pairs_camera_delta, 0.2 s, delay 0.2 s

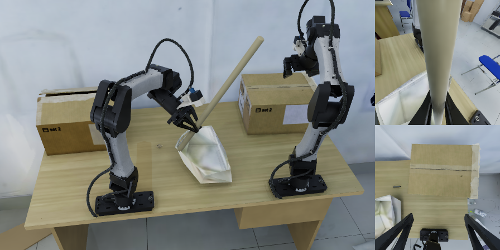R 407 -185 1246, -7 38 92, 99 -6 10, 93. L 31 10 1144, 73 68 1, -44 48 -76, 21. Camera 974, 0 -77 -64

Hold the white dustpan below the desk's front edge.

L: position x=+2 y=-5 z=-4 rotation rx=+0.3 ry=+1.2 rz=-1.4 grip=-21
